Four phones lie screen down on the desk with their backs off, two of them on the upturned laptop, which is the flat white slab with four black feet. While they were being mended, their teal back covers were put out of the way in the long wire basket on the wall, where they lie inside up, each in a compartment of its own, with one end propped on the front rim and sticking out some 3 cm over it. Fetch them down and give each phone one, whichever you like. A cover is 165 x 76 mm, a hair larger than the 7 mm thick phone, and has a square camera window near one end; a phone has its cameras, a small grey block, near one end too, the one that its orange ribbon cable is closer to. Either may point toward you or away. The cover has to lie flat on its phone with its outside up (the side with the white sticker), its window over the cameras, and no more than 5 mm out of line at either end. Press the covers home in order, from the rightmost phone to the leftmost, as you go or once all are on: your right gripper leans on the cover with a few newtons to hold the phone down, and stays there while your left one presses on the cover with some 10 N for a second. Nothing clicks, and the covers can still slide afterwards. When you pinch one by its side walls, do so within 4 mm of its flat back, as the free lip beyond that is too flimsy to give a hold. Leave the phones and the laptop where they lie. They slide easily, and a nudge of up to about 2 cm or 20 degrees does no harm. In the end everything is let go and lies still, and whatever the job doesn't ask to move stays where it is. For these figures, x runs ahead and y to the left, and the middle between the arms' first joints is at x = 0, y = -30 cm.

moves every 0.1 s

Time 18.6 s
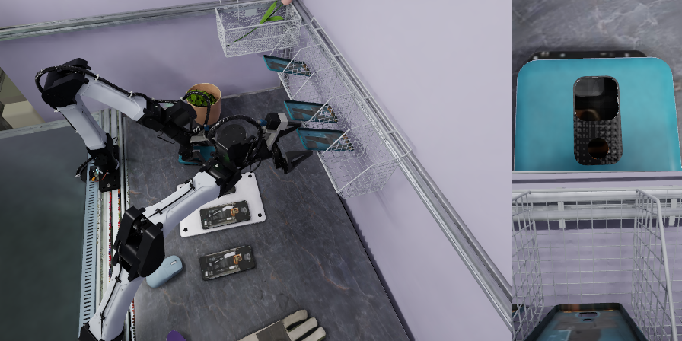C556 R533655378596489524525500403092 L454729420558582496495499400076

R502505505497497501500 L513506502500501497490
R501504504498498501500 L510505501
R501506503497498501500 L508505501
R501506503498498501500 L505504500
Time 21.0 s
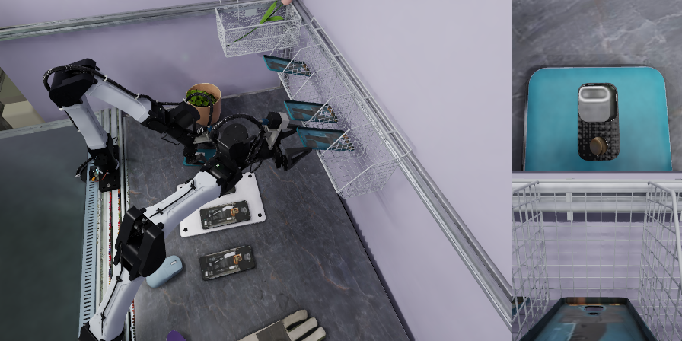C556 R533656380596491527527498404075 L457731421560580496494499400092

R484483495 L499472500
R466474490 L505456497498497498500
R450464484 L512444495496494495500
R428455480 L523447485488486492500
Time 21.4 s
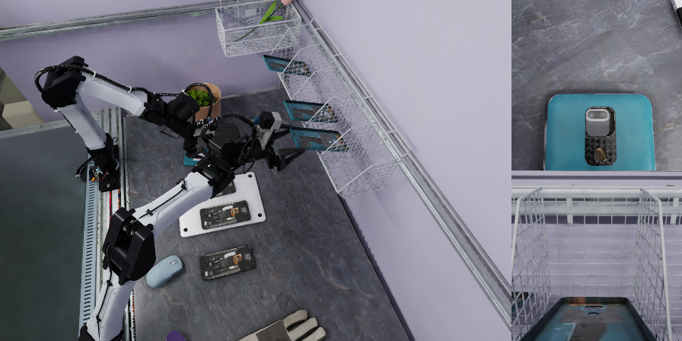C556 R525653377596493527527497404075 L460719421563578496497497400092

R416451478 L530457476480480491500
R414457473503501500490 L536465467472475490500
R418466468505502500490 L541467465467471488500
R440486466513503505490 L544467466465470487500
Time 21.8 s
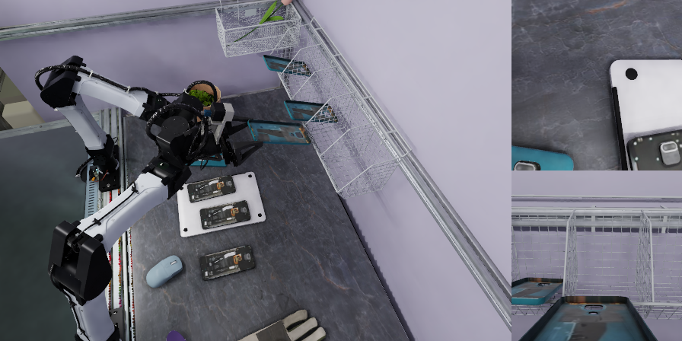C556 R501644374595494530530498405075 L469711411570571490511476403092

R461501465522504510490 L544465466464470487500
R483515465534504516490 L543460464461471486500
R496525464542505521490 L542456461458472485500
R499530463548505524490 L538455459456474486500
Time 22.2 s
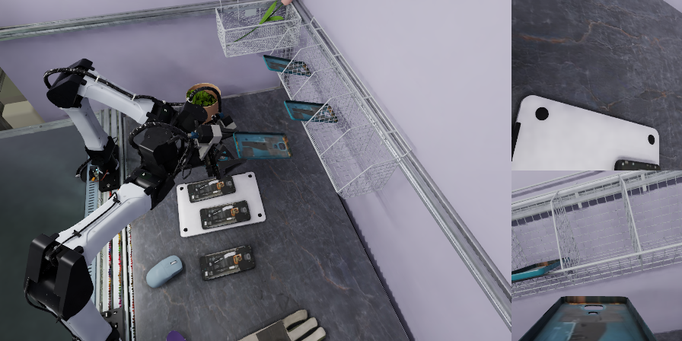C556 R492649367596500528527523407075 L480704397579560485528443422092

R501530461551507525490 L536454457454476487500
R499529460552508524490 L531454458454478488500
R497527462551509523490 L527455459454480489500
R495529463551511522490 L523456458453483491500
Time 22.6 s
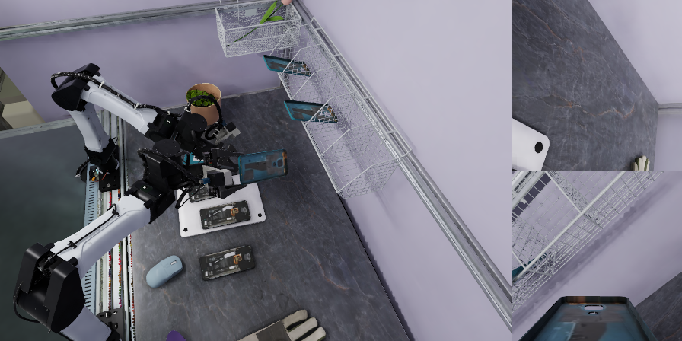C556 R493662356597514522506572431075 L489693379587543477533413463092

R493531463552513522490 L521456456452485492500
R492531463549514521490 L522461458458487493500
R492530463546515520490 L523466460465489494500
R492522469538513516490 L522475471476491495500
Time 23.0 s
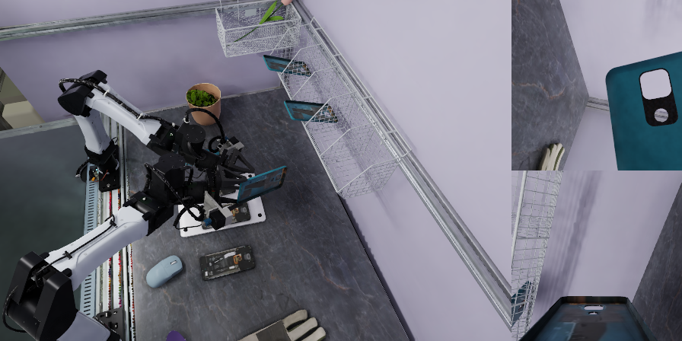C556 R493673347595525517481593469075 L495686364591530471531405499092

R492516474530511512490 L520481480484492496500
R493507482520507507490 L513486492490493497500
R494502486511504504490 L509487499494494497500
R495498489506503501490 L505489501496496497500
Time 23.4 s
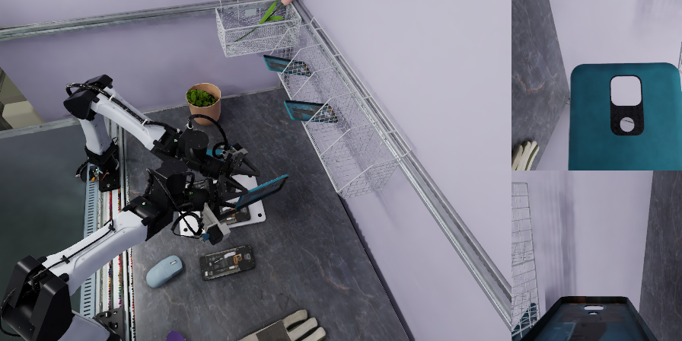C556 R492676344594529516472595490075 L499685361592527471530405508092

R495497489503502500490 L504489501497496497500
R495496489 L504489501497497497500
R495496489 L504490501498497498500
R497495492 L503491500498497498500
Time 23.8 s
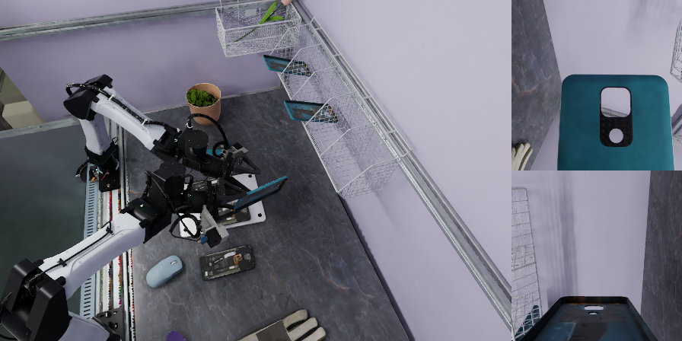C556 R491676342594530516471595492075 L499683361593526472529405510092

R498496495 L502494499
R499500497
R500502497
R500502498
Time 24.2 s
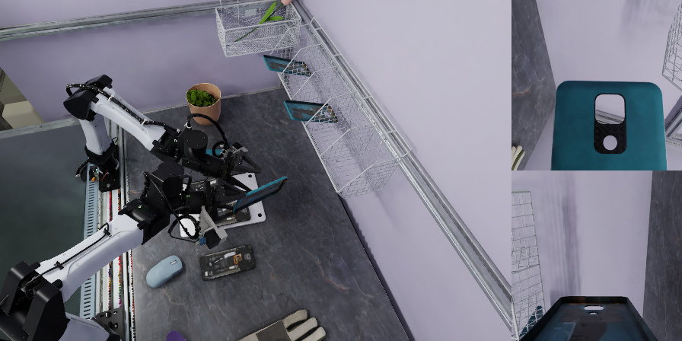C556 R491675341594529516472596492075 L500682361594524474528405512092

hold
hold
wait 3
L500499500
L500498500
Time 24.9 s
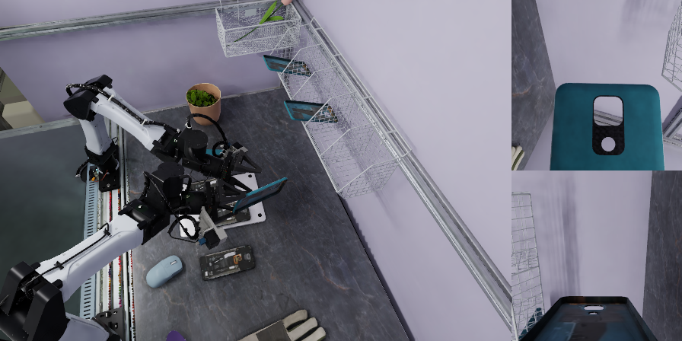C556 R491675341595529515472596492075 L500682361594524474528405512092

L501498500
R499500501 L500498501
R495500505500498500490
R491500510500496500490 L499502501
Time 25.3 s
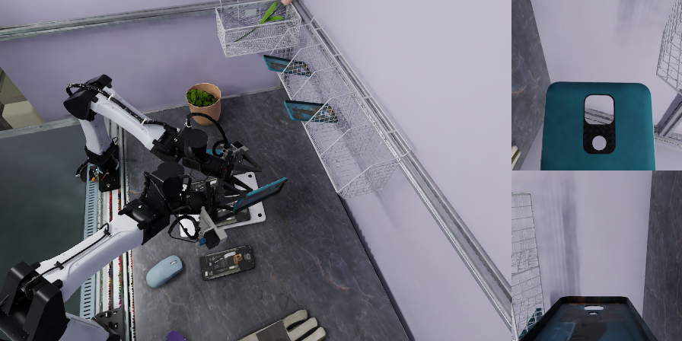C556 R491675341595529515472596492075 L500680361594523474527404512092

R486499515500494500490 L499503501
R480499521500492500490 L499502501
R481500519500493500490 L499502501
R486500515500494500490 L499502501
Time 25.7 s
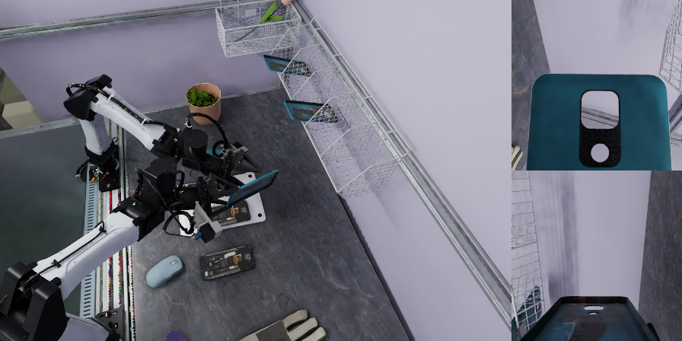C556 R486675346593529521473596491075 L500681361594524474527405512092

R492500508500497500490
R496500505
R496500504
R497500504
R497500504
R497500504
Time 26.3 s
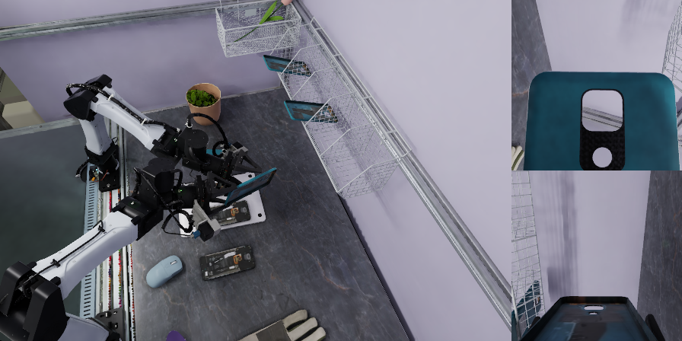C556 R485675347593529522473596490075 L500681361594524474528405511092

R497500503
R498500502
hold
hold
hold
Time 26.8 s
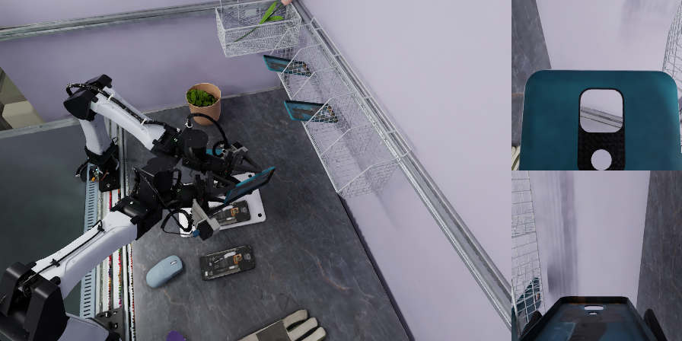C556 R484675347593529522473596490075 L500681361594524474528405511092

L500499500500500500469
L500499500500500500469
L500499500500500500484
L500499500500500500487
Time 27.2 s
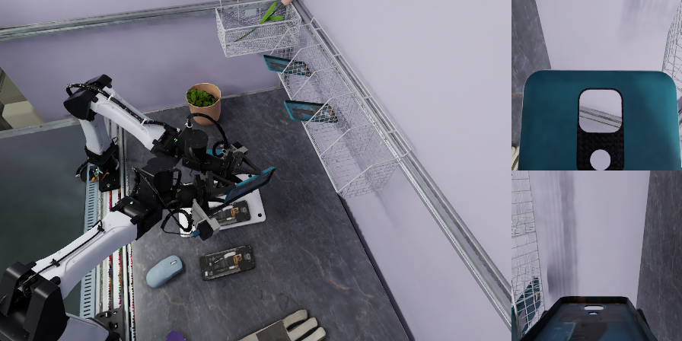C556 R484675347593529522473596490075 L500681361594524474528405511076

L500499500500500500487
L500499500500500500487
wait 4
R500500500500500500518
R500500500500500500518
R500500500500500500513
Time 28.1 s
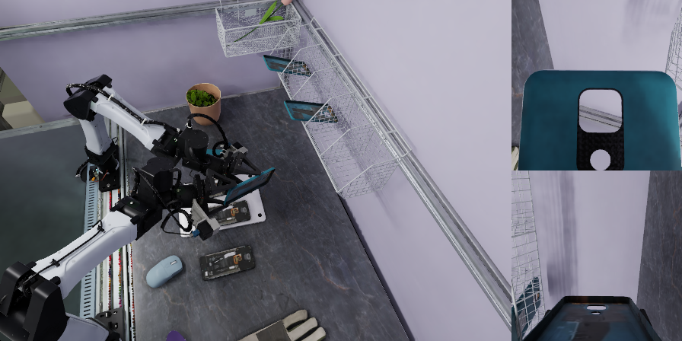C556 R484675347593529522473596490092 L500682361593525474529405511076

L500497500
L501496500
L501496499
R494498499 L500496500
R487496497 L499496501
R478494490496499501500 L493498510501500499490
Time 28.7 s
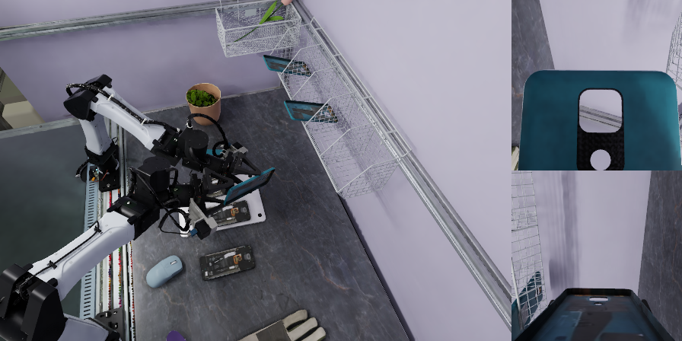C556 R482674348593528524473596490092 L500682361593526474529405511076

R473494481491499501500 L486500518504500500490
R488501469478495502500 L476510527515501503490
R504509462466491503500 L471520535525501506490
R517518456455486504500 L467534537538503511490
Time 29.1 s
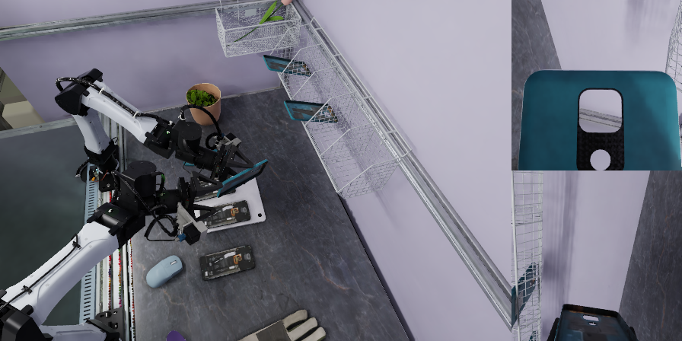C556 R478670340591532525475593473092 L494681368593529477530404499076

R522525454449481506500 L464547536546505516490
R516528456449475507500 L461553537550507519490
R510528458450471508500 L458556539551508521490
R502527458452466509500 L453556543552511523490
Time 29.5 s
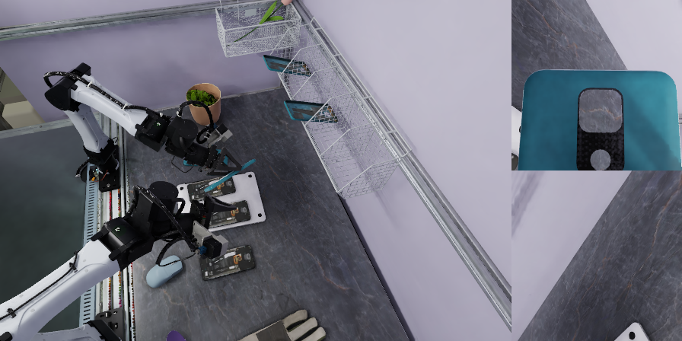C556 R486674323585547522479569431092 L484691376586549486539419457076

R497526457452462509500 L449554545553513524490
R489525455455458509500 L444551546553516526490
R483524455457455508500 L440549547553518527490
R473521458462451506500 L440547545550520528490
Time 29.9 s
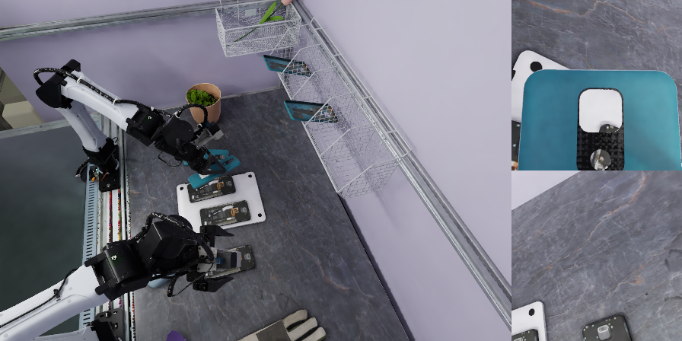C556 R486678308576561524499537407092 L472699386576565499541450424076

R466519461465447505500 L440547544547520529490
R461516469471448503500 L451548532538517525490
R459512477476449501500 L462550522529513521490
R464508490484457500500 L475545512519507515490
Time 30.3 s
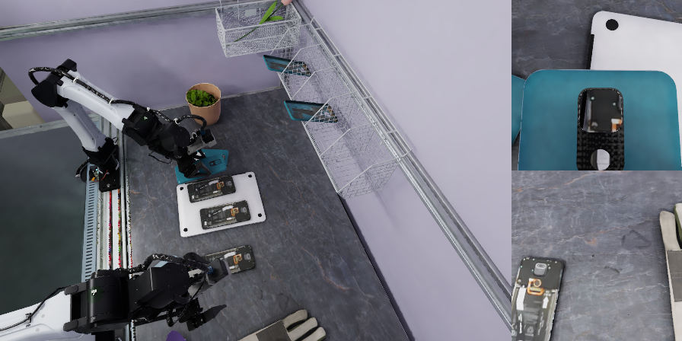C556 R477681291561572533543505410092 L458710394562578512531490405076

R470506497490465500500 L485539507513503510490
R480504504495476501500 L490531504509501507490
R488502505498486502500 L491523506507500505490
R493501506501492502500 L493517507506499504490
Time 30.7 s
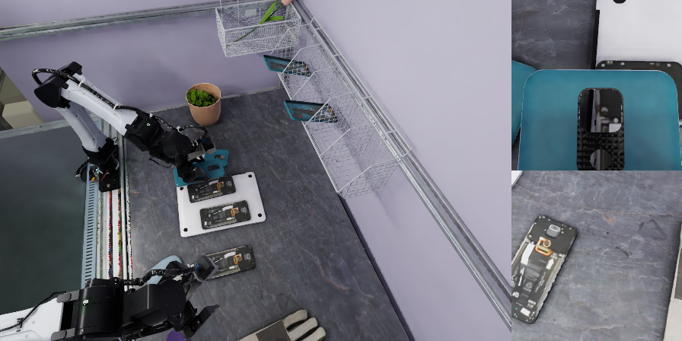C556 R472682290553575540562498422092 L457715394559579514528496404076

R497499504502496502500 L493515507505499504490
R498498503502498502500 L492516507505499504490
R499498502502499502500 L492516507505499504490
R500498502 L492514506504499504490
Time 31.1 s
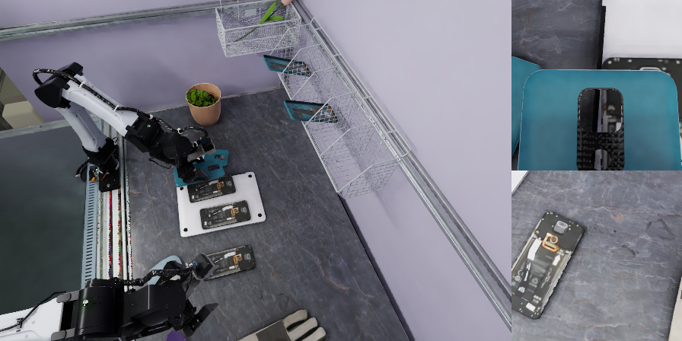C556 R471682291551575542565499424092 L456717395558580517529499404076

R501497501 L495509504503499503490
R502498501 L497504502
L498502501
L498501501
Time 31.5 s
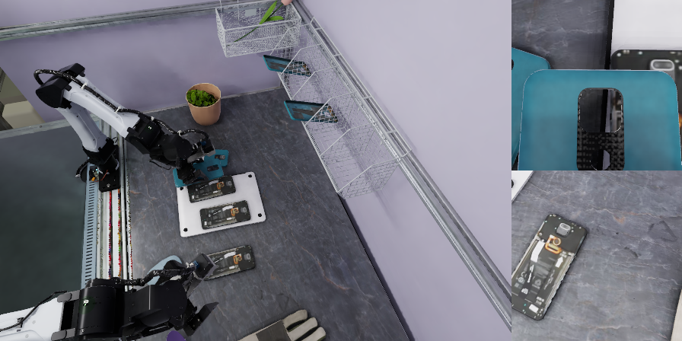C556 R471682291551575543565500424092 L455719396557580519529501404076

L498501501
hold
L499501500
L499501500
hold
L502502498
L505503496
L514507489
L522508483498500499490
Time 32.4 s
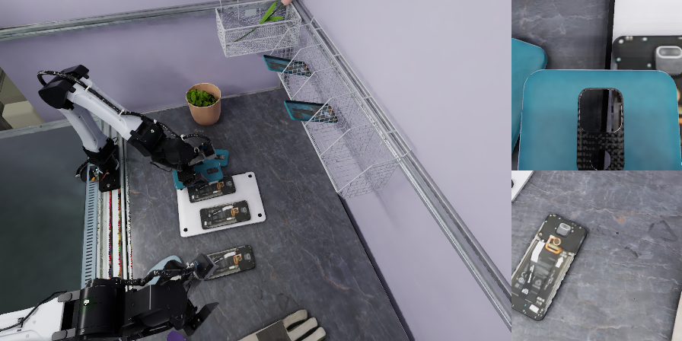C556 R471682291551575543565500424092 L455722395554582519529504404076

L531505479497500497490
L535500478496500494490
L532498480496499493490
L527499483496499494490
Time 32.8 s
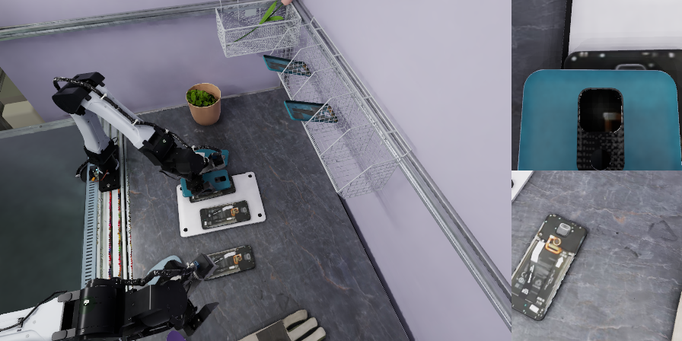C556 R471682291551575543565500424092 L462728390553583519527505404076

L520500489496499494490
L515500493497499495490
L512497495497499495490
L510499496497499496490
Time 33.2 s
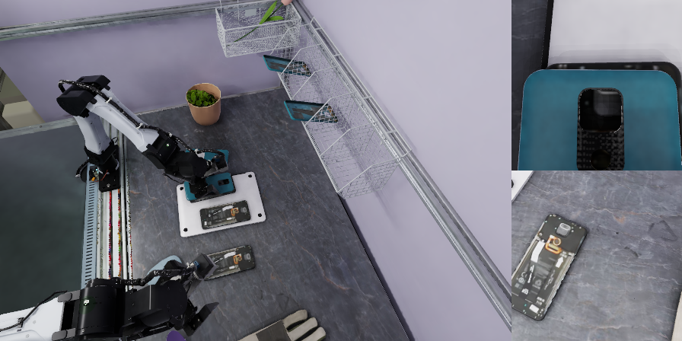C556 R471682291551575543565500424092 L464729388554582518527503404076

L508498496498499496490
L507498497498499497490
L506498497498499497490
L505498497498499498490
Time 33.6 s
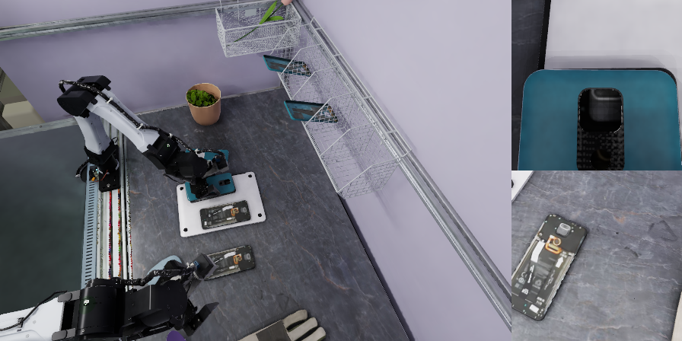C556 R471682291551575543565500424092 L465729388555582517527502404076

L505498498498499498490
L504499498
L504498498
L503498498
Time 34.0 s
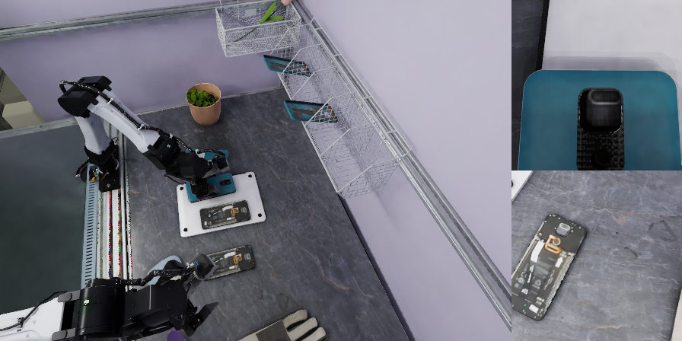C556 R471682291551575543564500424092 L466729388556581517528501404076

L502498499
L502498499
L502498499
L501498499
L501498499
L501498499
L501498499
hold
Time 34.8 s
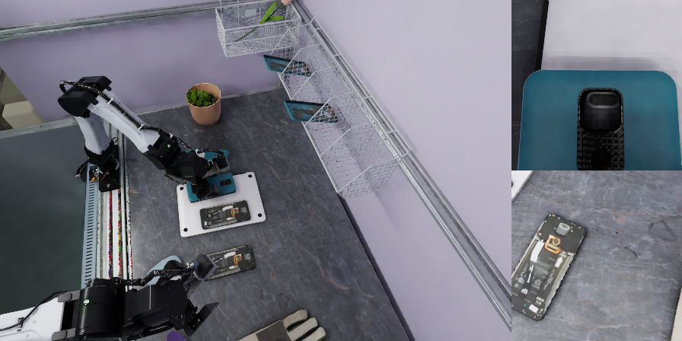C556 R471682291551575543564500424092 L466729387556581517528501404076

hold
hold
hold
L500500500500500500518
L500500500500500500518
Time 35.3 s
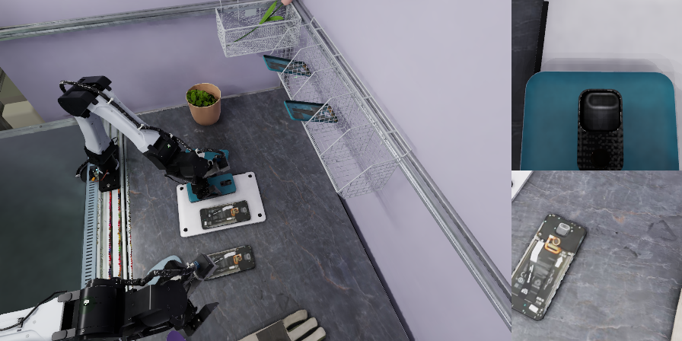C556 R471682291551575543564500424092 L466729387556581517528501404079

L500500500500500500514
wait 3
L500499500
L500497500
L500485500
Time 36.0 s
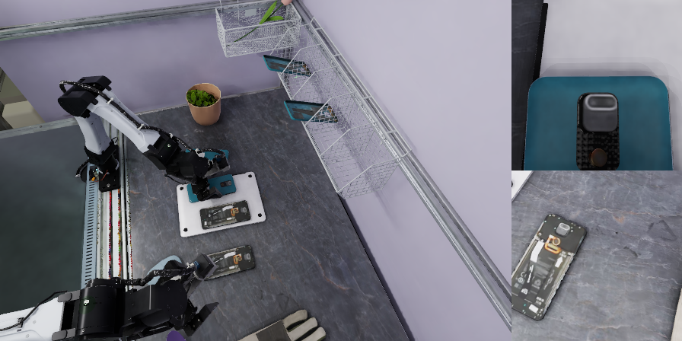C556 R471682291551575543564500424092 L466728387557581517528500404093

L499473500
L504456501500500498500
L509443502500501495500
L525434504501501489500
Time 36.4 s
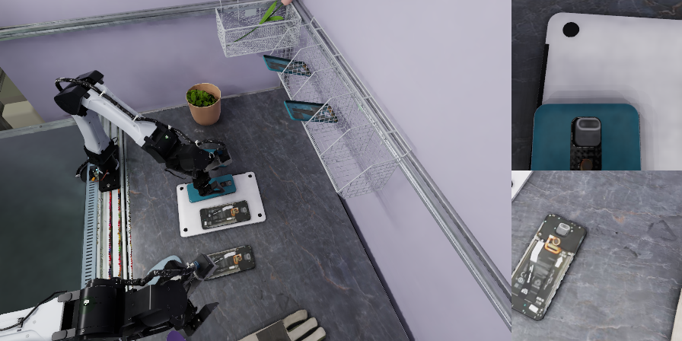C556 R471682291551575543564500424092 L469719386558579516528499404093

L537433507503502485500
L547432512506503482500
L553431518508502479500
L553431520510501478500
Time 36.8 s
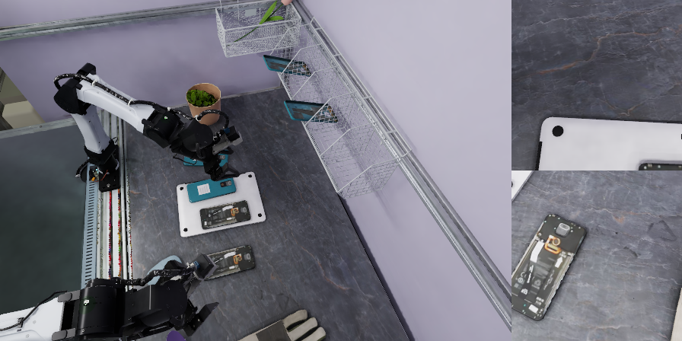C556 R471682291551575543564500424092 L486693387575564514525493403093

L552434520511500478500
L548432523512499478500
L546426526513497476500
L540424529513496476500
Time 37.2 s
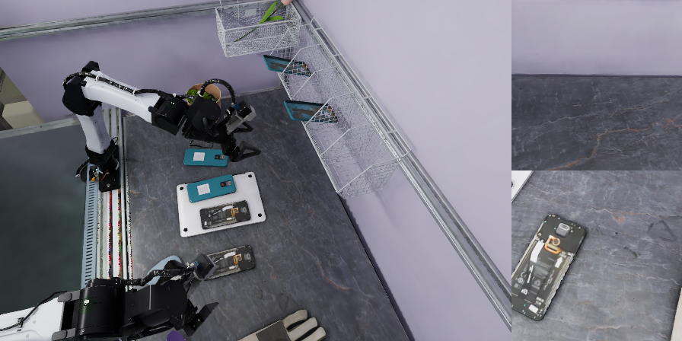C556 R471682291551575543564500424092 L501671393588544519524495403093

L534425529513495477500
L524440524511496481500
L518455520509496486500
L511476513507497492500
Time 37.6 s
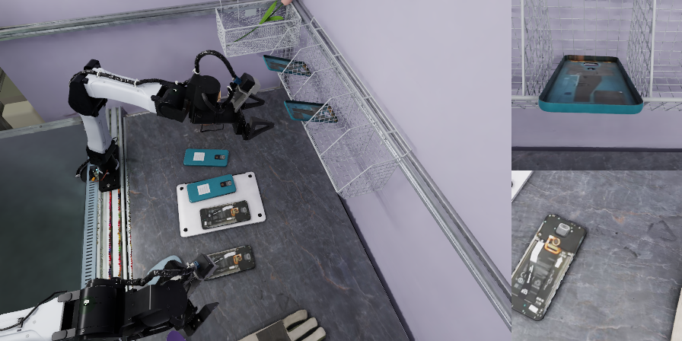C556 R471682291551575543564500424092 L508653399594526524526497403093

L507489508505498496500
L504497506504498498500
L504499505503498498500
L504499505503498498500
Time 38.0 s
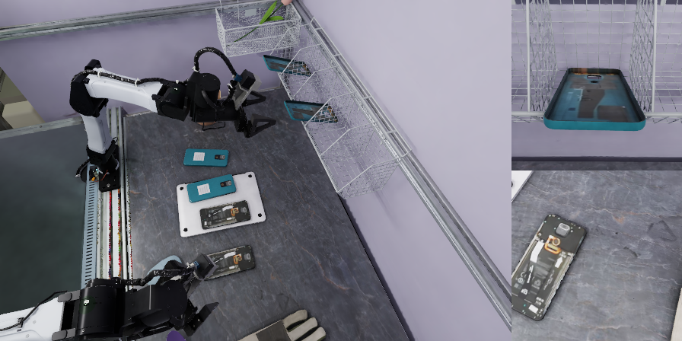C556 R471682291551575543564500424092 L509651400594522526527499404093

L504500505503499499500
L503501504
L501500504
L500499502
